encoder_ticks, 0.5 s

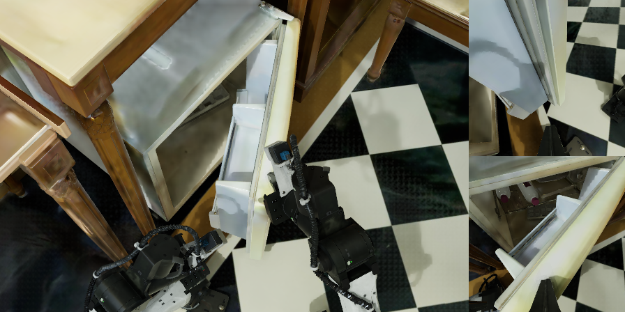R joints 46 77 126 -83 -1 -1, 190 33 467, 56 62 -55, 74 -68 0, 0. L joints -27 20 72 -84 6 14, 64 115 309, 70 -48 -54, -63 -76 -15, 0. Camera -199 -26 1325, 43 15 -89, 33 -94 0
2569,2925,3485,1108,2034,2040,0,1742,2279,2865,1092,2121,2207,0

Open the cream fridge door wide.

2217,2893,3442,980,2046,2044,0,1742,2279,2865,1092,2121,2207,0
